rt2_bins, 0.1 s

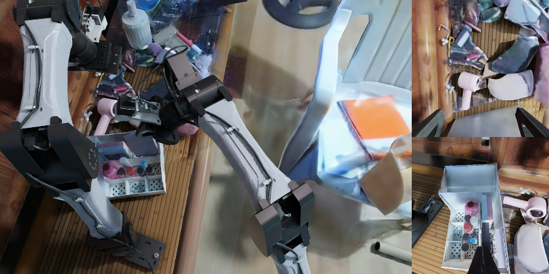R 242 253 201, -36 68 -63, 90 44 -3, 2. L 370 417 220, 28 6 -96, 23 -97 0, 87. Camera 41 21 803, 37 13 -92, 33 -94 0

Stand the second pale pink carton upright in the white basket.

0 127 128 126 129 127 129 254 128 128 128 128 128 128 12
